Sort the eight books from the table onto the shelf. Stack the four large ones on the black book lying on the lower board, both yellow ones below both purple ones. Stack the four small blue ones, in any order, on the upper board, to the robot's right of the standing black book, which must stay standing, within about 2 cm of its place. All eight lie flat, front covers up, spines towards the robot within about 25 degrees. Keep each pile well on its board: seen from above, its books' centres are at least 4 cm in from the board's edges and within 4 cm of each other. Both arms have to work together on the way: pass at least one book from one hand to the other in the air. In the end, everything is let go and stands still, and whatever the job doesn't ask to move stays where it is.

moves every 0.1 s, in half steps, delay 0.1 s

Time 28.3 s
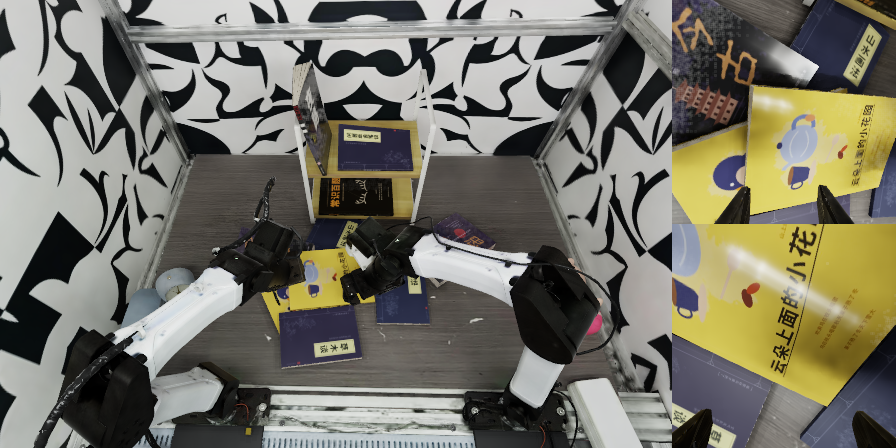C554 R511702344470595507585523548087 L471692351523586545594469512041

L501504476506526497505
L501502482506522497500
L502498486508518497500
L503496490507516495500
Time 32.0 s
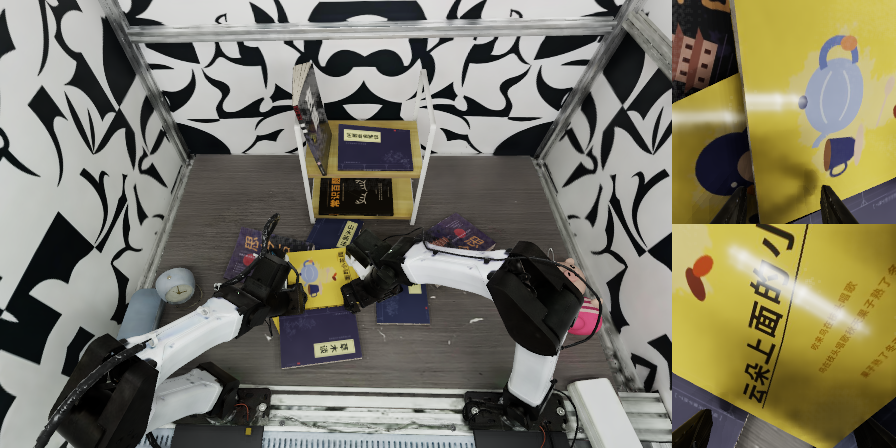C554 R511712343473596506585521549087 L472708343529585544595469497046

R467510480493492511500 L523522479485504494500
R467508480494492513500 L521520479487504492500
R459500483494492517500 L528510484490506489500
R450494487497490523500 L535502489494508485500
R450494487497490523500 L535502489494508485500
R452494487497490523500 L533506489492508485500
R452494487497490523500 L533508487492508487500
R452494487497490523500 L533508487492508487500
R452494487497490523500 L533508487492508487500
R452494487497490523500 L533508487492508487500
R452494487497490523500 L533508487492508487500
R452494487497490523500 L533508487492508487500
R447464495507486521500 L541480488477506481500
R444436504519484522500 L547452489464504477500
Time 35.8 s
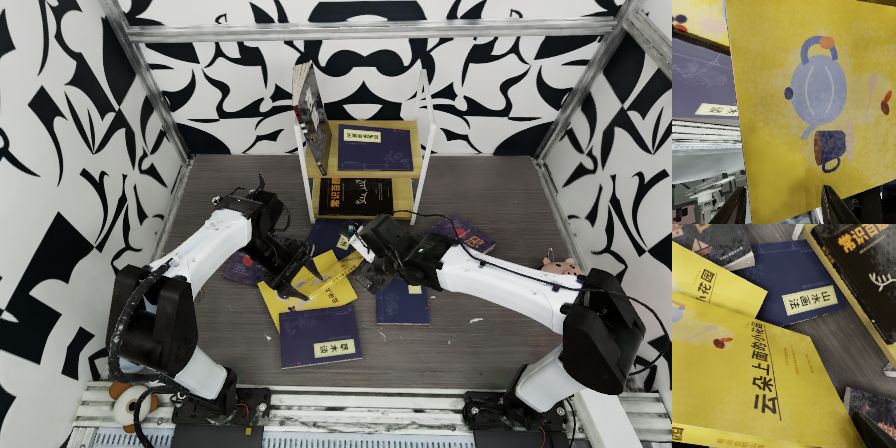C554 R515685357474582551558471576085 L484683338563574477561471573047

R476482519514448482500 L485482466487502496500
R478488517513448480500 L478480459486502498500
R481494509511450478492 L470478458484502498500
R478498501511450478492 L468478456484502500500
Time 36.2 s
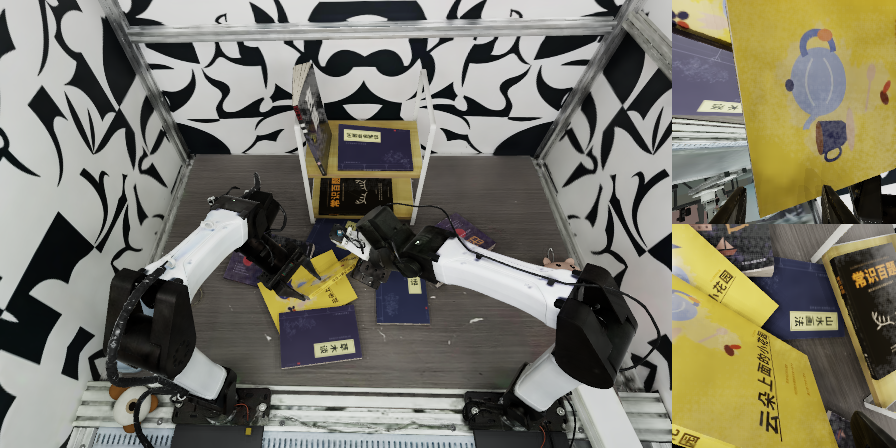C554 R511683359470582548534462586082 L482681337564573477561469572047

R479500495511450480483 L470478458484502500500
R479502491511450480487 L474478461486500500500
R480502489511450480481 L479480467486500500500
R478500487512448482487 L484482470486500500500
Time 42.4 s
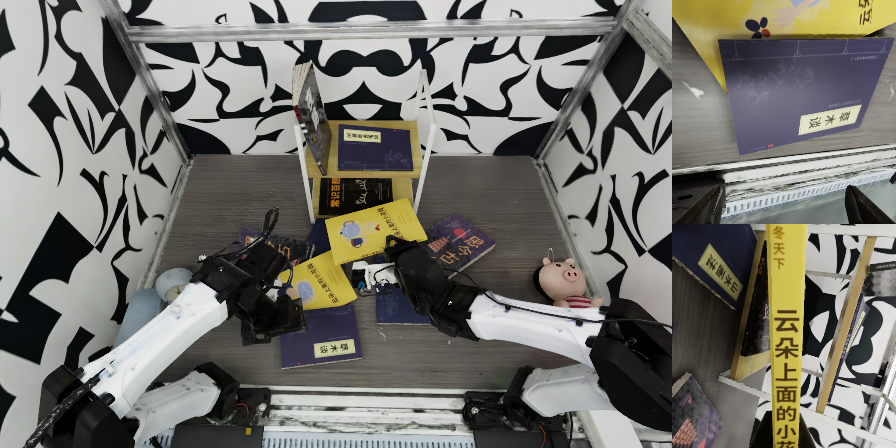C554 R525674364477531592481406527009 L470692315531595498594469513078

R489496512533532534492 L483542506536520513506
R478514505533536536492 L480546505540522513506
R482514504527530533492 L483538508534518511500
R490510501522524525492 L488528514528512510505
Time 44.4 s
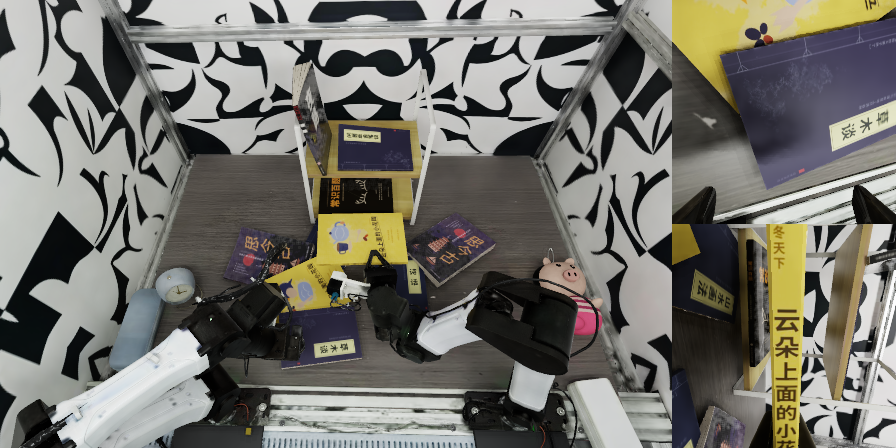C554 R517687361491513599497401513009 L467701312528594518596474490087

R501492504503504506492 L499502506
R500494502
hold
hold
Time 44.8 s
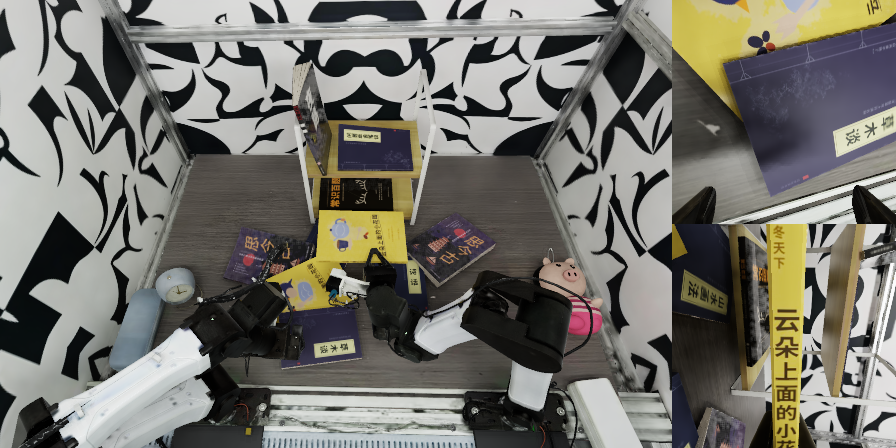C554 R517685362493512599500401512009 L467701313528594519596474488087

hold
R495502521500496500492
R489502540500492498492
R491504568500492498492
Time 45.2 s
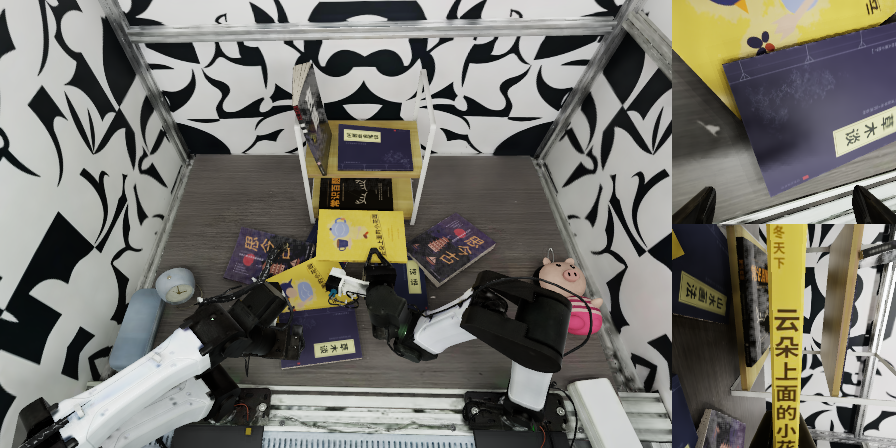C554 R516685363492511599501401511009 L467701313528594519596474488087

R496506585499492496492
R497506579499492496492
R495508577499490494492
R495510577499490494492
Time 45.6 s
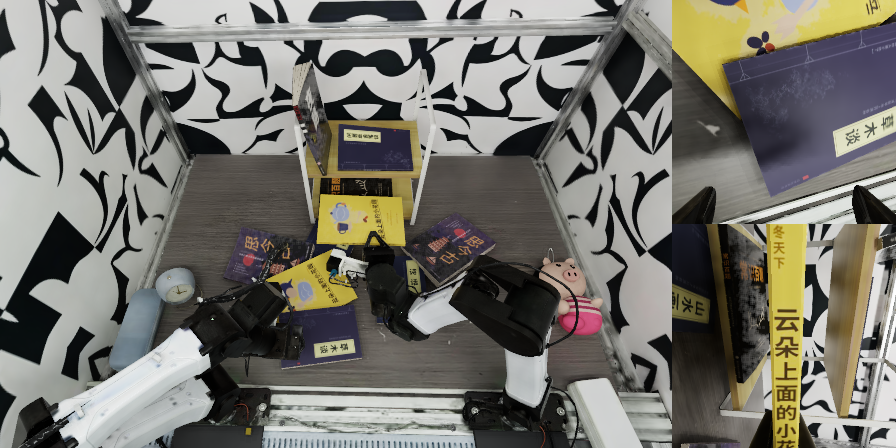C554 R518686377494511599502401511009 L467701313528594519596474488087

R492512572499490494492
R494514575497492492492
R497516579497492492492
R498516573495492493492
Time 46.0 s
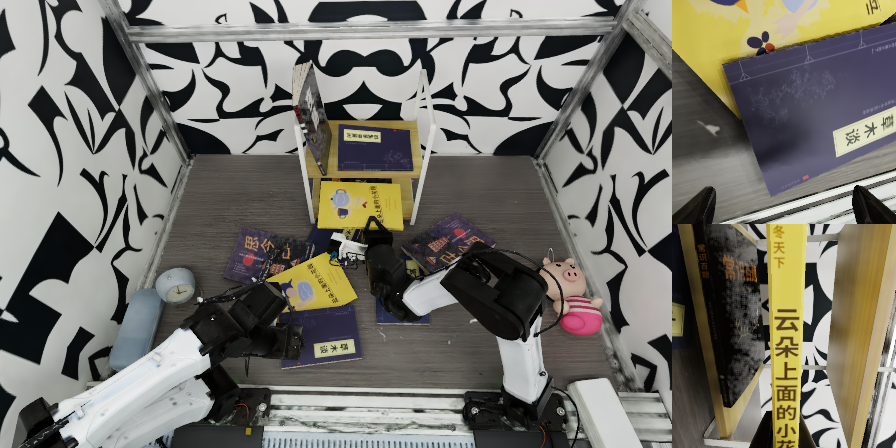C554 R517686389493510599502401510009 L467701313528594519596474488087

R501518577495492493492
R501520579495492491492
R498520573495492491492
R500528575497494492492
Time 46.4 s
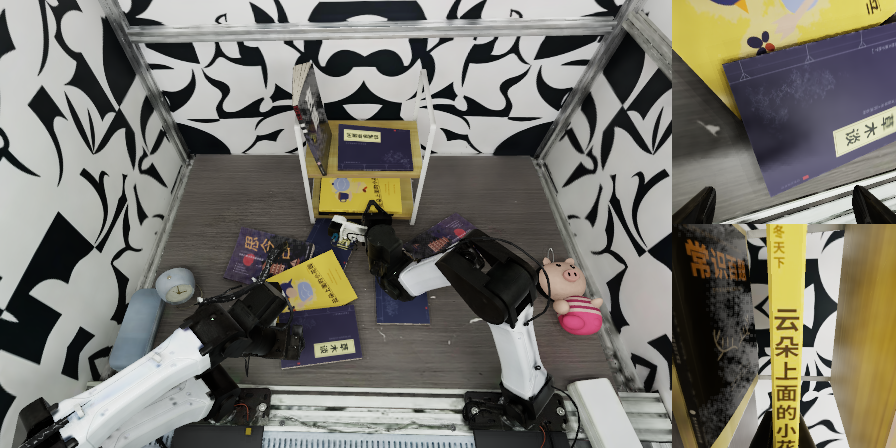C554 R518687402493510599503401510009 L467701313528594519596474488087

R502534570497494494492
R500534557497494494492
R501542538497494492492
R501542522497496494492
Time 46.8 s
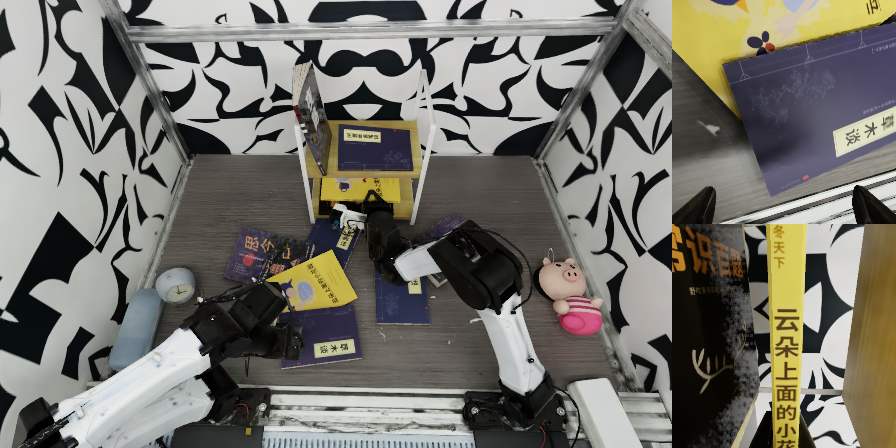C554 R519692411494510599502401510009 L467701313528594519596474488087

R500542516499496494492
R499532510497496496492
R501518508497496496492
R501504506490496497516
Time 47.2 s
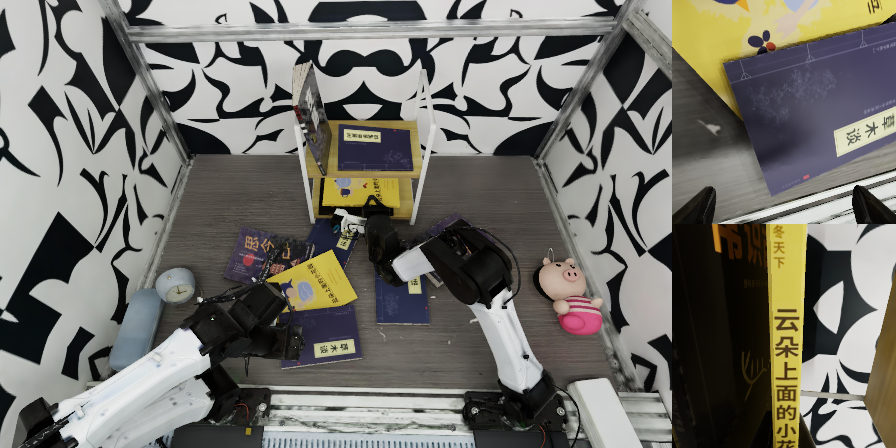C554 R519699412495513599500401513009 L467701313527594519596475488087

R501504506481494497516
R501492510476494499519
R502474512472496502507
R501474510478496501500
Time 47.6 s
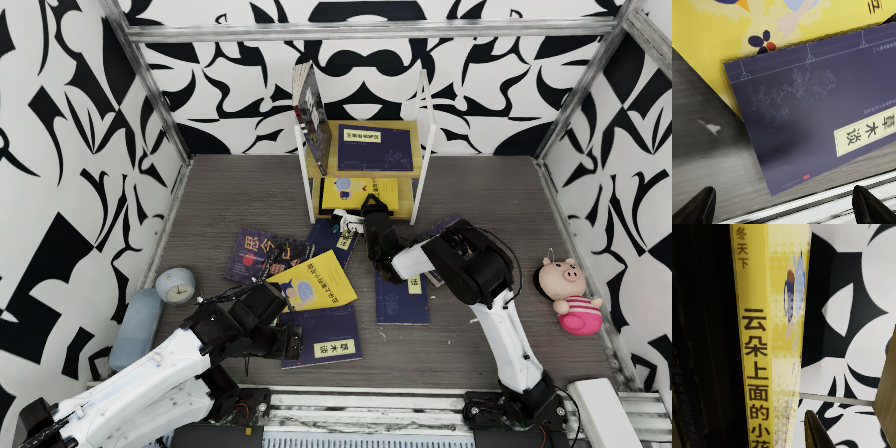C554 R518699413494520598500402520029 L467701313527594519596475488087

R505482505484496500500
R508500499488496498500
R508510497487496496500
R508504499491496495500
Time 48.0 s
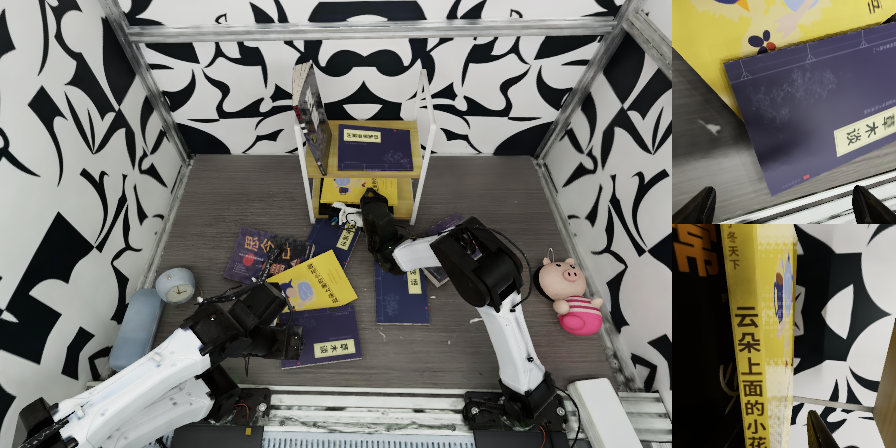C554 R518697414494524597501403524029 L467701313527594519596475488087

R508500499492496497500
R508494501494496497500
R506492499
R504496499
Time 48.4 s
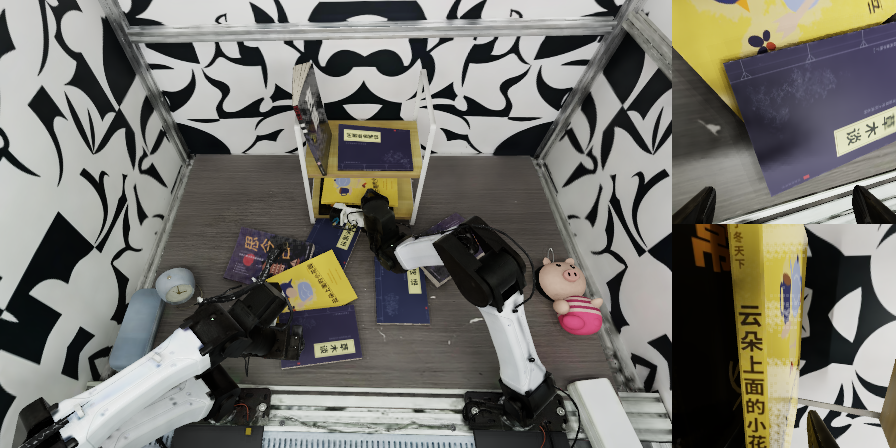C554 R518696414492527596500404527029 L467701313527594519596475488087

R502504498
R502510498
R502508498
R502506498
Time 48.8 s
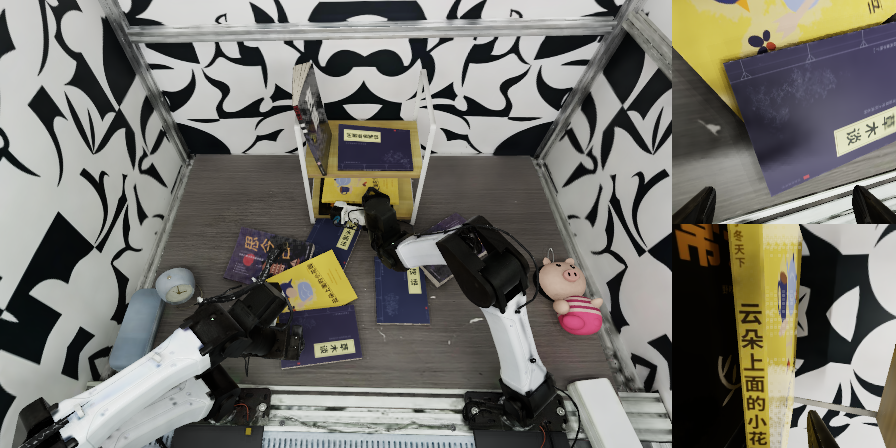C554 R518696414492527596500404527029 L467701313527594519596475488087

R502506498
R502506498
R500506498
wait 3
R500504502488500500500 L502500498
R500508502474500502500 L504500497
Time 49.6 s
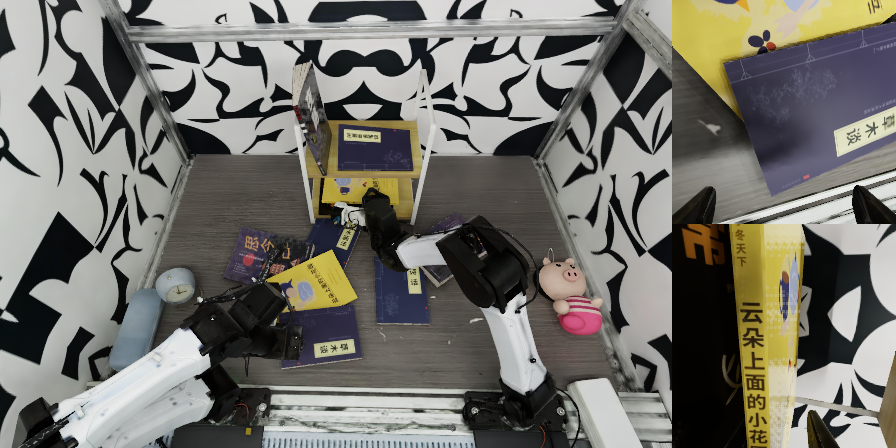C554 R519697414492528596499404528029 L467701313527594519596475488087

R497506496466500503500 L503500495500504500500
R497490494464502505500 L505500495
R494482471475502506500 L505500495
R495488448480502505500 L507500493500506500500
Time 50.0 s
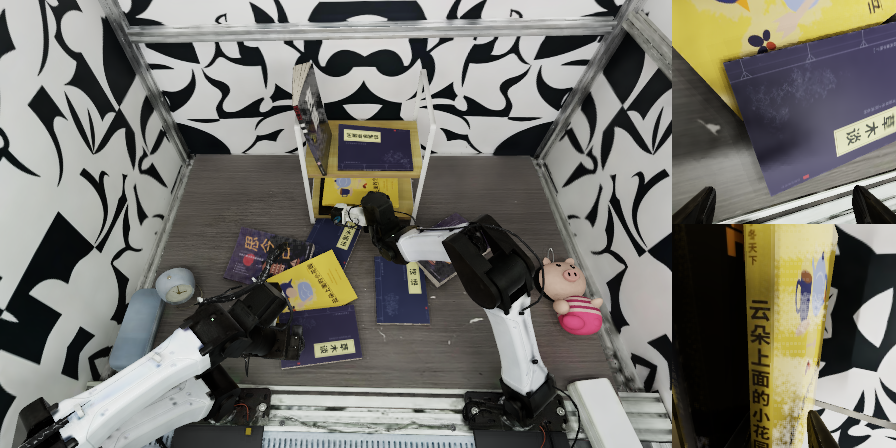C554 R519698412492543590499410543029 L467701313528594519596475487087

R498498426490502503500 L507500493
R493506408498500500500 L505500493500506500500
R491496404 L505500495
R490474413505504503500 L505500495
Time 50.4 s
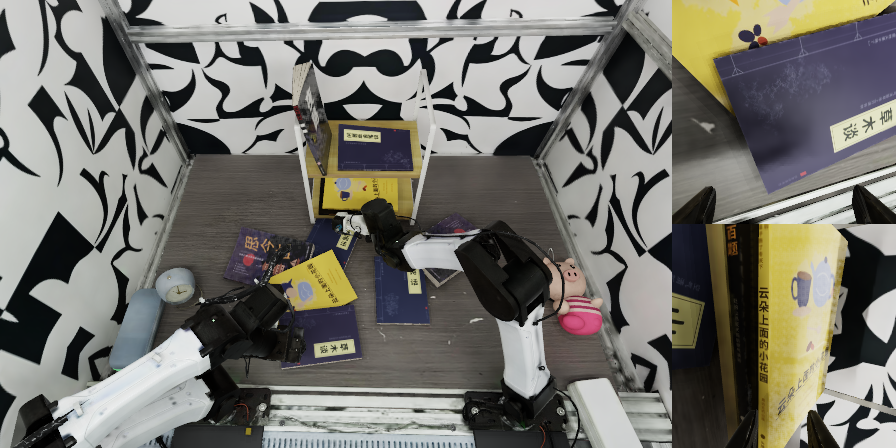C554 R519700399491548587497412548029 L468701312528594518596474485087

R493462436507506507500 L505500495500504500500
R490468457502508516500 L505500495
R487488467495508521500 L503500495500504500500
R480506460484508530500 L505500495500506500500
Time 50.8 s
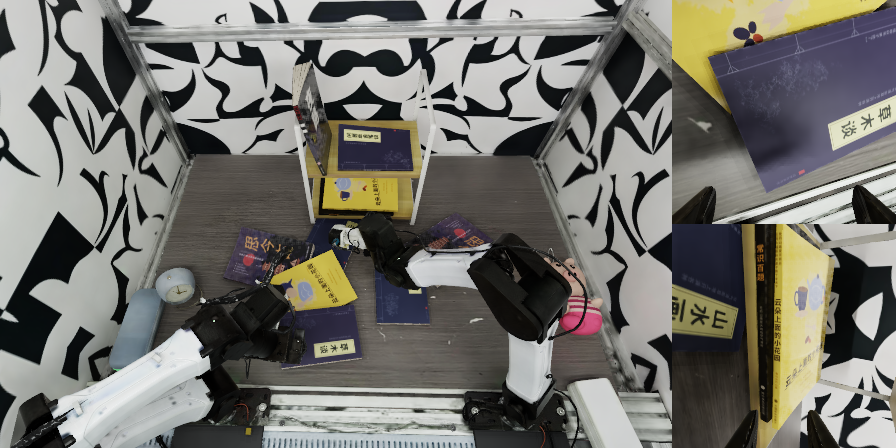C554 R517693391488545589503411545029 L469701311528594518595474484087

R472518445477506538500 L505500495
R467522434470506545500 L505500493500506500500
R462522429466506547500 L507500493500508500500
R464524426464508547500 L507500493500508500500
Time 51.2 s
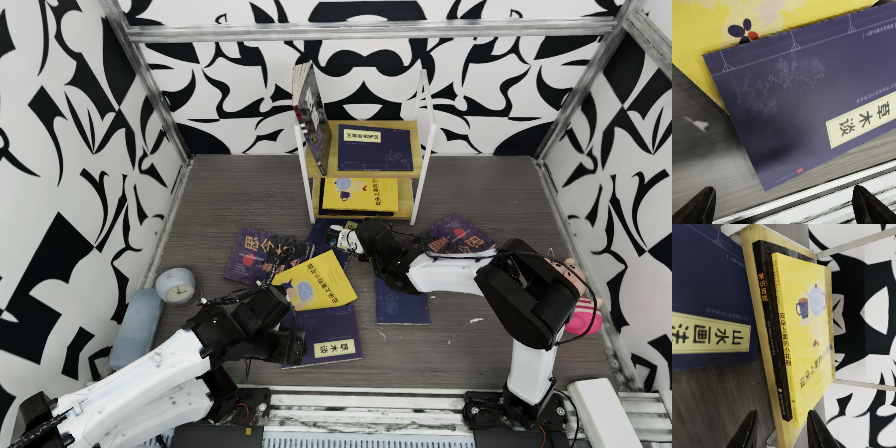C554 R512694384482550585521418553029 L469701311529594517595474482087

R467526426462508548500 L507500493500508500500
R473530423458510544505 L507500493500508500500
R475530423456510545505 L507500493500508500500
R475528421455512543500 L507500493500508500500
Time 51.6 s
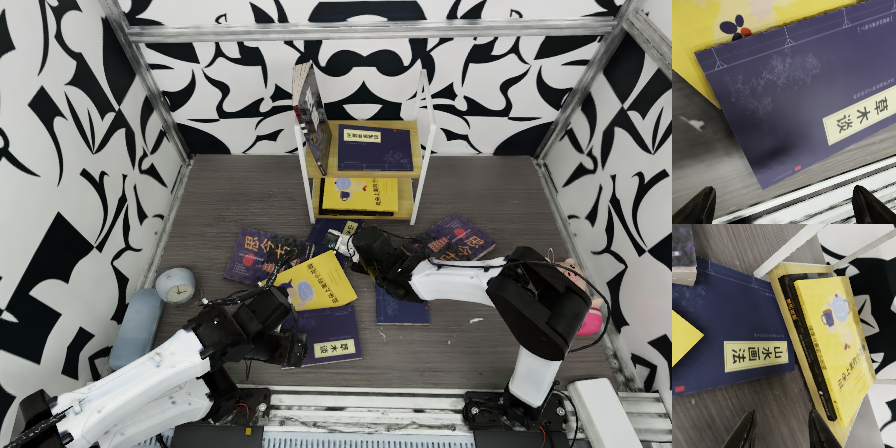C554 R508695375472557577541434563033 L470701310529594517595474480087

R477528418453514541500 L507500493500508502500
R480528416453516537500 L507500493502508502500
R482528416451516537500 L505500493502508500500
R488528413450518533500 L505498493500506500500
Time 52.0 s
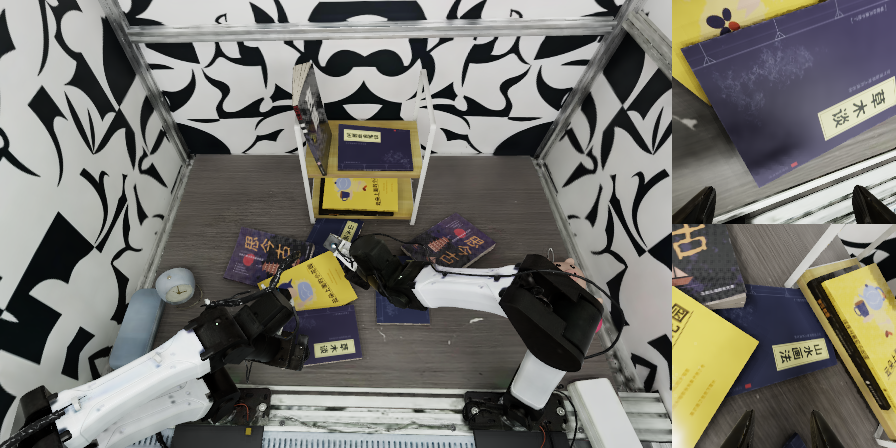C554 R504696364464564568557457570033 L471701309529594515594474477087

R490528413448518531500 L505500495
R494528412448520529500 L505500493500506500500
R496528412447522528500 L507498493500508500500
R500528411445524524500 L507498493500508500500
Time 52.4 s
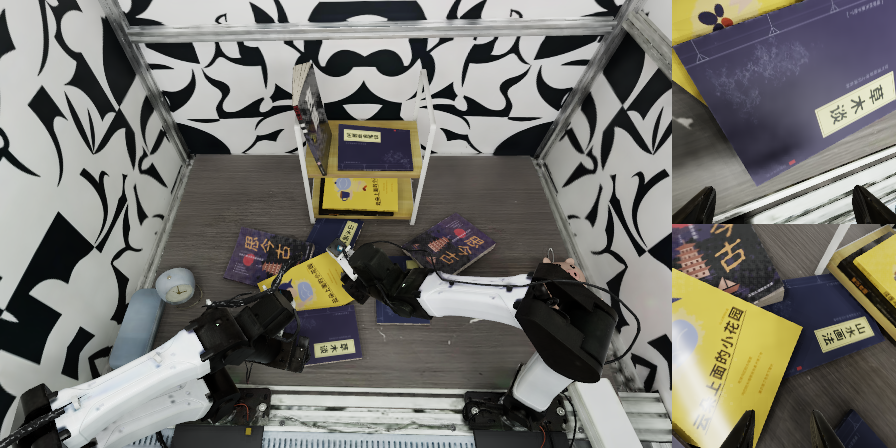C554 R503697354458570557568483571033 L471701308530594515594475475087

R502528411444524522500 L507498493500508500500
R506528410444524520500 L505498495
R510528410444526518500 L503498495
R512526410444526516500 L504498497
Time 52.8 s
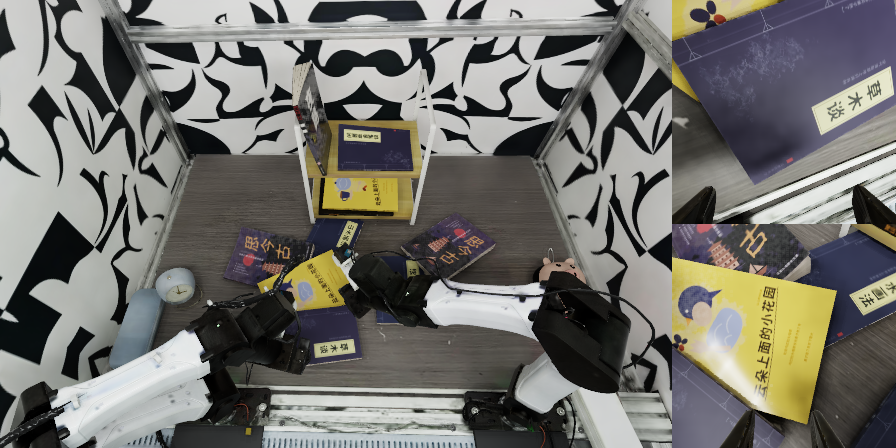C554 R502698343453576545576509564033 L471701308530594514593475474087

R514524409443528514500 L504498497
R518524409443528510500
R518524413445528508500
R517524433456522502500
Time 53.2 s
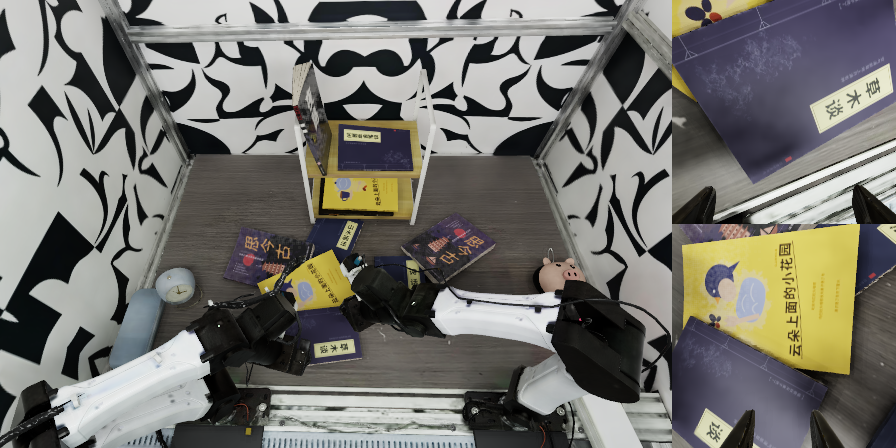C554 R502699331450580532581531550033 L471701307530594514593475473087

R520524439460520500500
R521522445463518497500
R521520445465516497500
R519518449469514496500
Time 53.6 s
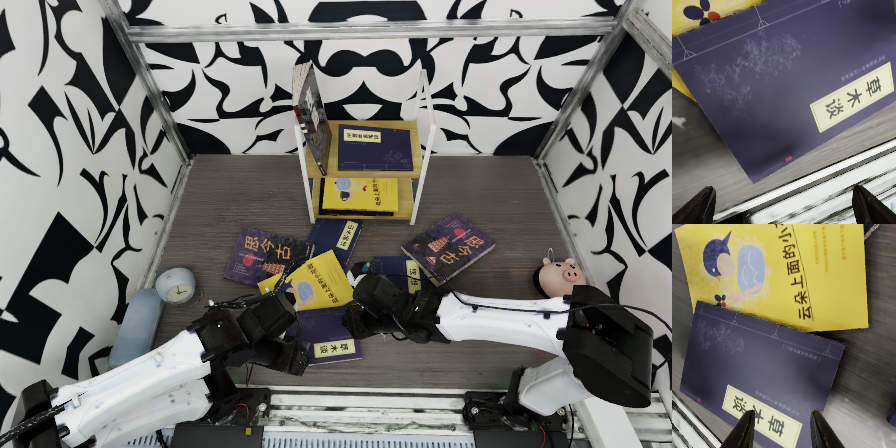C554 R504700325449583524584541536033 L471702307530595514593475472087

R520518455475512493500
R519518459477510493500
R519516463479508493500
R519516463479508493500
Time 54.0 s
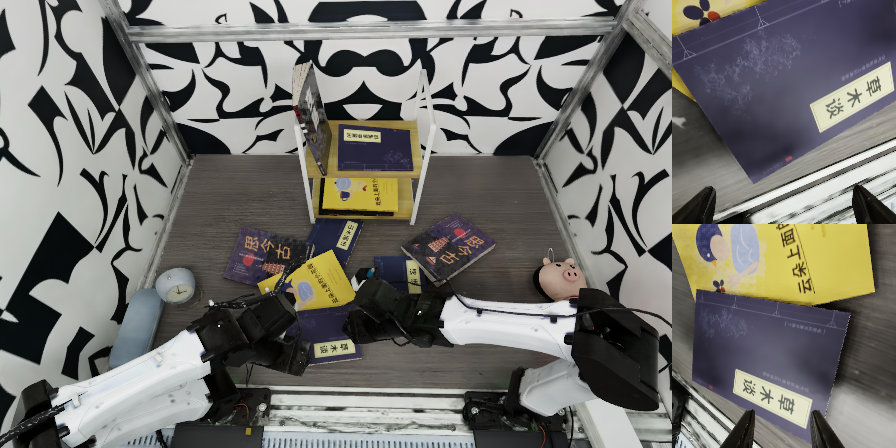C554 R504700321449584519585545528033 L471702307530595514593475472087

R519518463481508493500
R518518467483506492500
R517518475487502492500
R516516482491502491500
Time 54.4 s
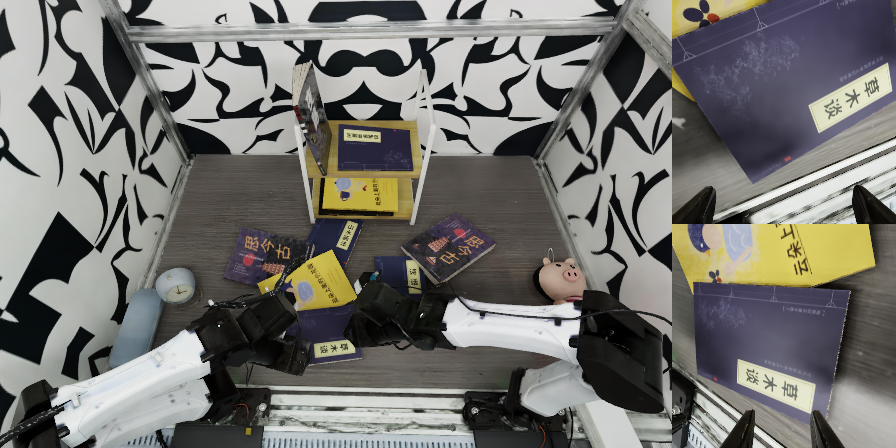C554 R505700319449585516585547522033 L472701307530594514593475472087

R516514484493500491500
R516514484495500491500
R514514484495500491500
R512512486495498493500
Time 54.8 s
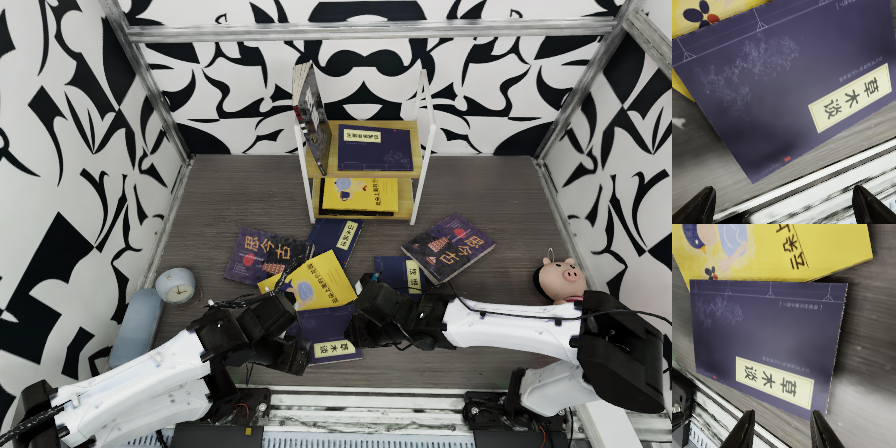C554 R506701318451586515586546521033 L472701307530594514593475472087

R509510491497498494500
R505508495
R502504498
hold
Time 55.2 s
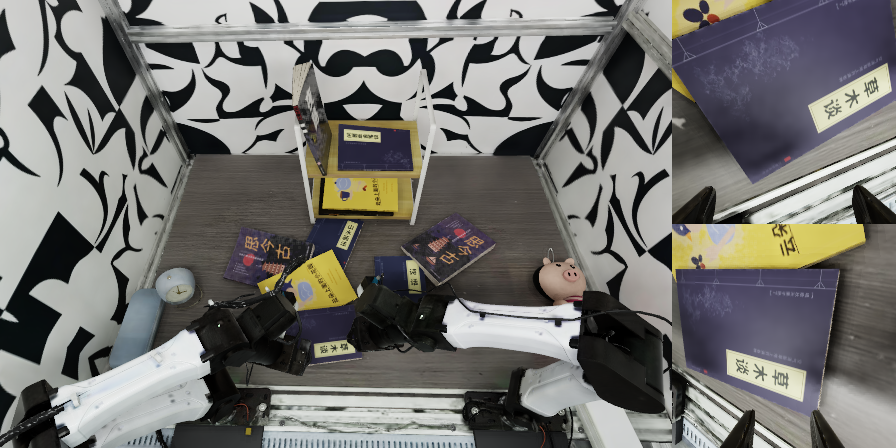C554 R507702316453587513587544520033 L472701307530594514593475472087

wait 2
R506524499 L505524495
R514548496 L511548492500498500500
R510556497 L509560493
R499548504 L504560499500492500500
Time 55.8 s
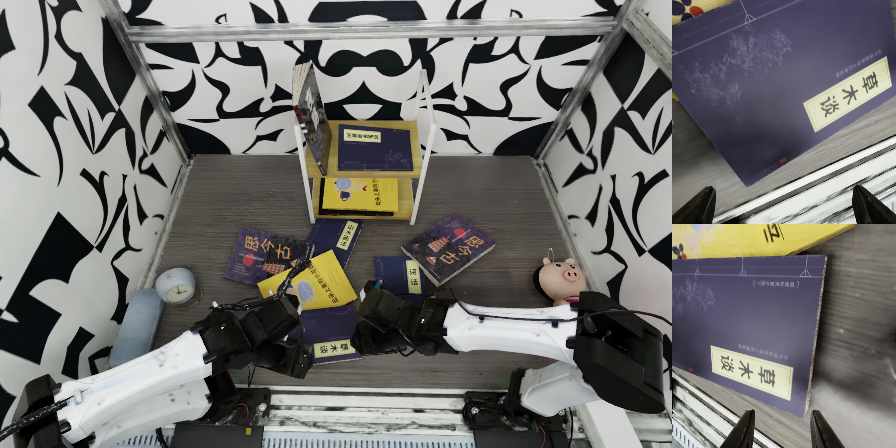C554 R511708314455589512588542520033 L473706305529595511592475469087

R483528510503498506500 L503542510504492497500
R482518513505498507500 L506530513505492495500
R487516510503498506500 L499528508504494499500
R495518507502498502500 L492530501500494502500
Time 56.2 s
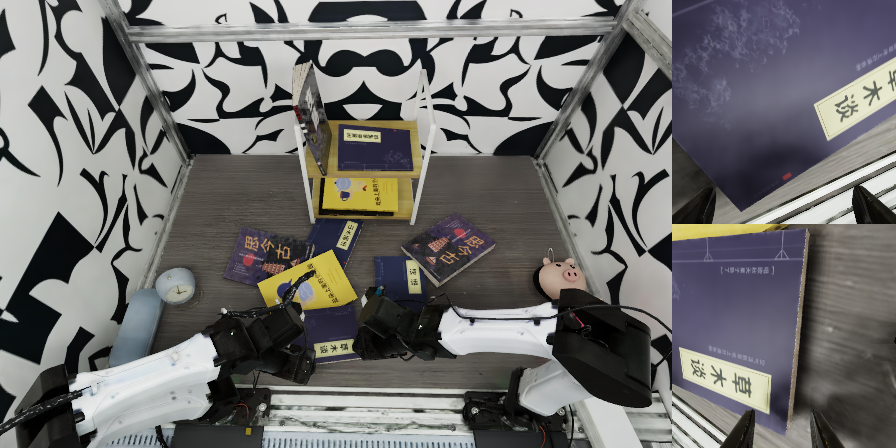C554 R510712315454588512588543520033 L474710305530595512592474470087

R506526501499500494500 L488528498499494504500
R516532496497500490500 L487528494497494506500
R513532494496500488500 L493524495497494505500
R511530490494500489500 L497522496497494505500
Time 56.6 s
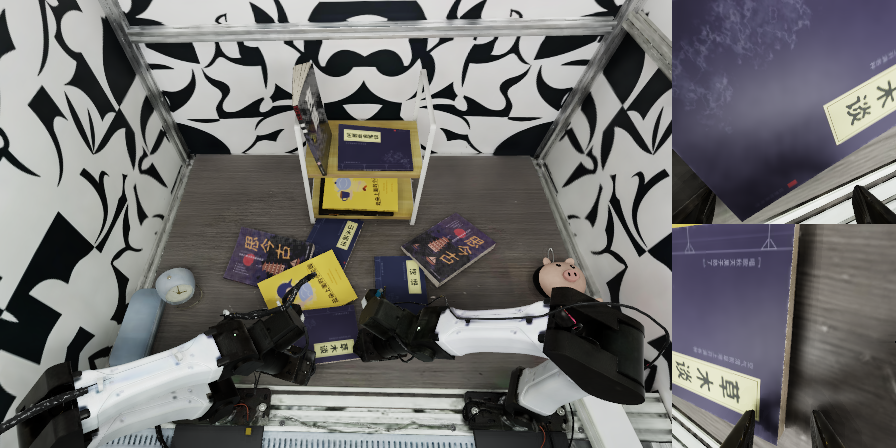C554 R511715314456589511589542520033 L473712305528595510593475472087

R501526492495498491500 L506516499500496502500
R493524491495498493500 L514512502502496498500
R487520492495498495500 L519508505503496495500
R500500500500500500500 L500500500500500500500
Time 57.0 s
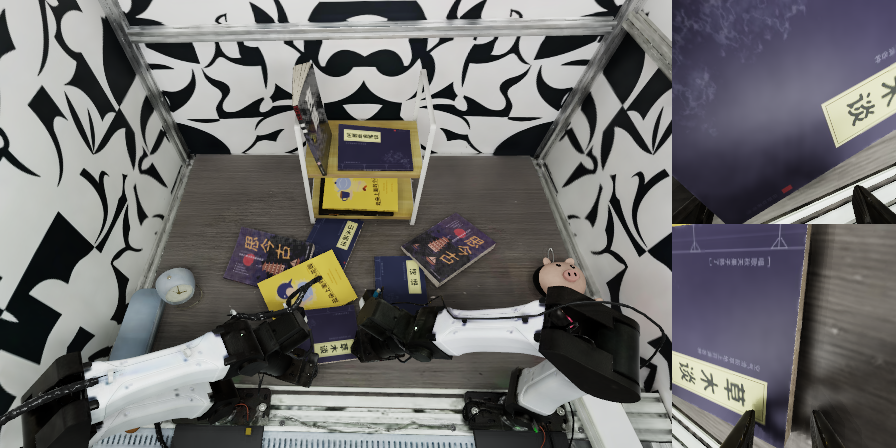C554 R509715314455589511588542521033 L475714304528596509593476471087

R500500500 L500500500
hold
hold
hold
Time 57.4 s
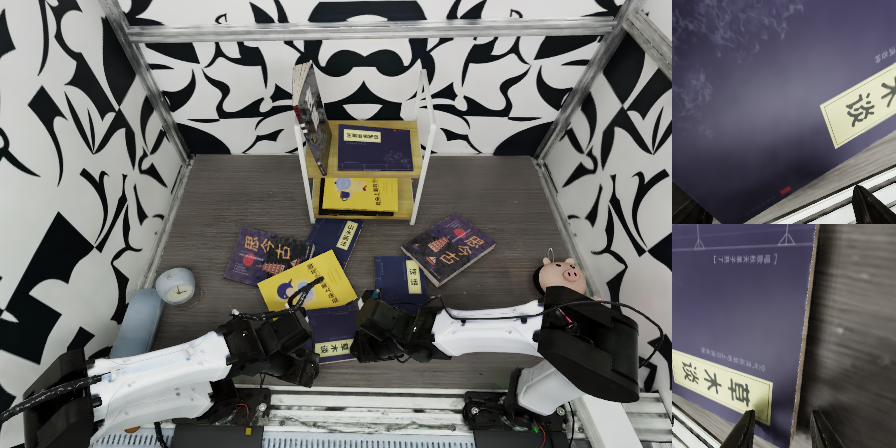C554 R509714314455589511588542521033 L475714304527596509593476471087

R498510498498500498500 L506504503501496496500
R491520493495500495500 L513506508503492494500
R483514494498500498500 L519504509503494490500
R477508495498498502500 L523502509502496488500
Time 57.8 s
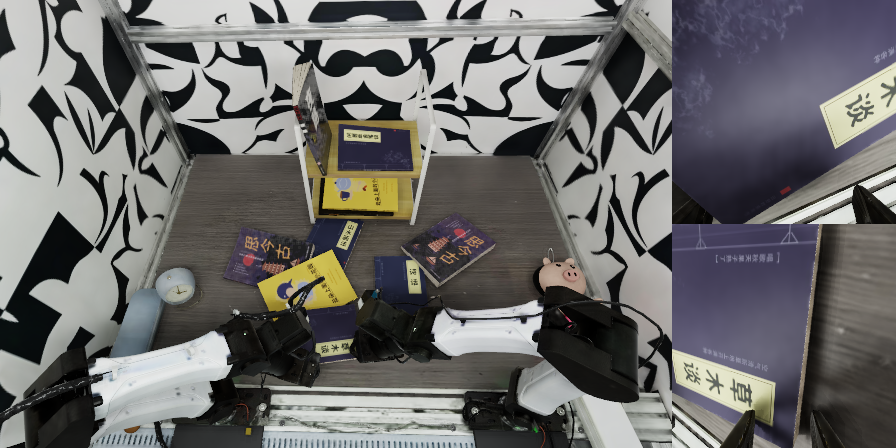C554 R508714314455588511588543521033 L476714304528596509593475472087

R479506497499498504500 L523500509502496488500
R479506497 L521500509504498487500
R472496500499496508500 L530492514506498483500
R462488501500496514500 L539486517509500477500
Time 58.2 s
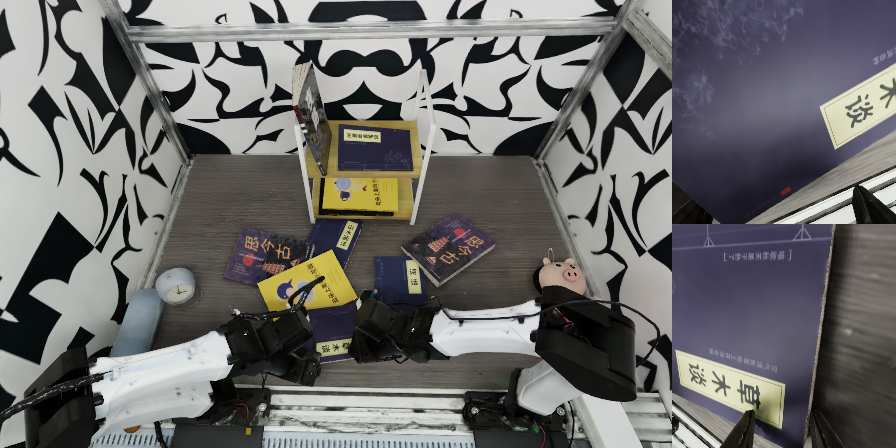C554 R508714314455588511588542521034 L476714304528596509593475472087

R462488501500496514500 L538486515507500479500
R462488501500496514500 L538486515507500479500
R464490501500496514500 L538488515507500479500
R464490501500496514500 L538488515507500479500
R464490501500496514500 L538488515507500479500
R464490501500496514500 L538488515507500479500
R464490501500496514500 L538488515507500479500
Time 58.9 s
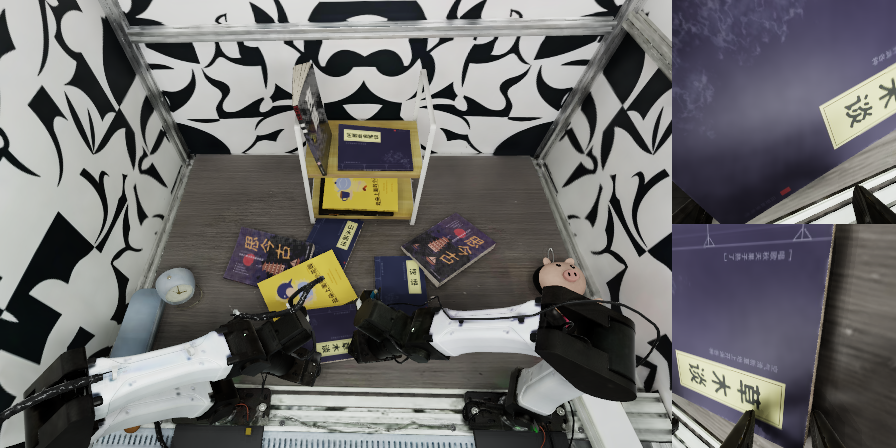C554 R508714314455588511588542521034 L476713304529595510593475472088

R464490501500496514500 L538488515507500481500
R462488501500496514500 L538488515507500481500
R464490501500496514500 L538488515507500481500
R453462498484494518500 L544466526518500481500
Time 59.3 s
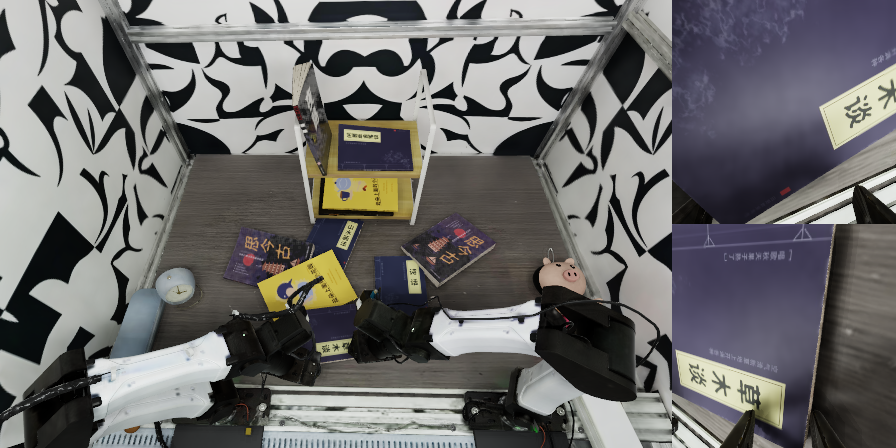C554 R508714314455588511588542521034 L476713304529595510593475473088

R443434496469494522500 L552444537528500482500
R445422499456498520500 L552434539530504486500
R444414504452502521500 L550426540531506490500
R444414502453504523500 L550430538527508494500
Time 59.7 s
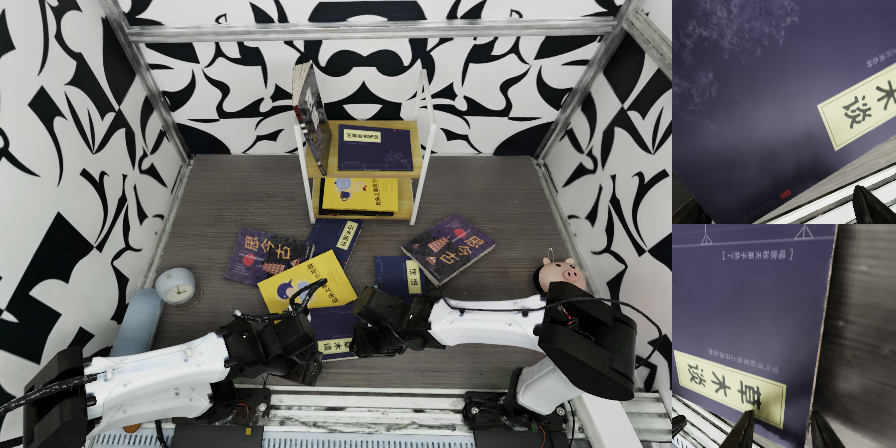C554 R509710314458591497590542510034 L477710306527595517593479469088

R445416499453506525500 L549436534526510496500
R446418501452510529500 L549440534524512499500
R446416503452512531500 L547444534524512501500
R447418507454514531500 L547446536524512501500
